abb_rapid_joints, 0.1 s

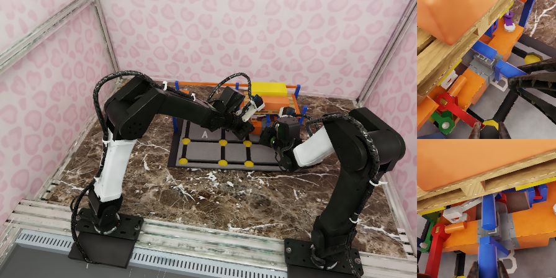R joints 23 100 31 45 7 26, 401 -153 77, 87 26 -42, 9 -93 -37, 16. L joints -43 115 77 2 5 5, 392 -86 94, 49 -59 -64, -77 -64 0, 16. Camera -278 -32 746, 67 10 -74, 15 -99 0
T_ROB_R: MoveAbsJ [22.6,99.6,31.3,44.9,6.8,26.1], vmax, fine, tool0;
T_ROB_R: g_MoveTo 16.3;
T_ROB_L: MoveAbsJ [-43.0,115.2,77.0,1.6,5.3,5.4], vmax, fine, tool0;
T_ROB_L: g_MoveTo 16.5;

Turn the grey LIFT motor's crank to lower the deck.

T_ROB_R: MoveAbsJ [21.1,99.0,30.8,44.7,5.8,24.8], vmax, fine, tool0;
T_ROB_R: g_MoveTo 12.7;
T_ROB_L: MoveAbsJ [-43.1,115.1,77.0,1.6,5.5,5.2], vmax, fine, tool0;
T_ROB_L: g_MoveTo 12.0;
